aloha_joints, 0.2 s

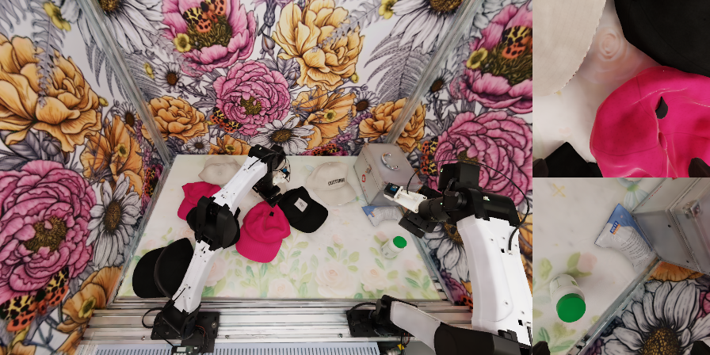R joints -18 68 78 -71 1 -69, 255 -389 253, 46 -16 -88, 66 -59 46, 92. L joints -32 140 143 -90 -1 18, 407 54 115, 5 -2 -100, -76 -65 -3, 91. Camera -60 58 795, 64 -1 -76, -1 -100 0
[-0.554, 2.451, 2.495, -1.563, -0.014, 0.306, 0.97, -0.314, 1.188, 1.368, -1.245, 0.010, -1.201, 0.99]

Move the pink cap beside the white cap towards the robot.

[-0.549, 2.488, 2.379, -1.466, -0.003, 0.302, 0.98, -0.314, 1.188, 1.368, -1.245, 0.010, -1.201, 1.00]
